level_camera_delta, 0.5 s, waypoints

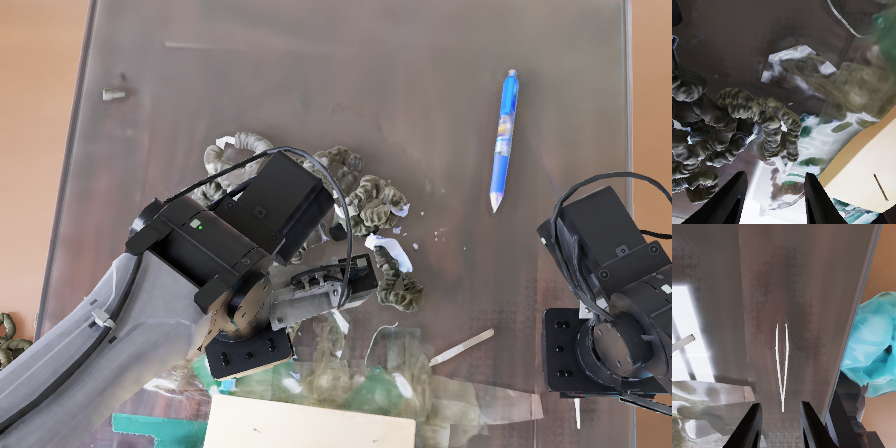R 191 788 99, 0 100 0, 100 0 -2, 29. L -104 784 134, 0 100 0, 29 0 -96, 44. Camera 840, -3 96 28, 100 4 0

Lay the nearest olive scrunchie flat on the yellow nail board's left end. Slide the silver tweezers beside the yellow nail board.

R501538499499500499499 L501539496499500501499
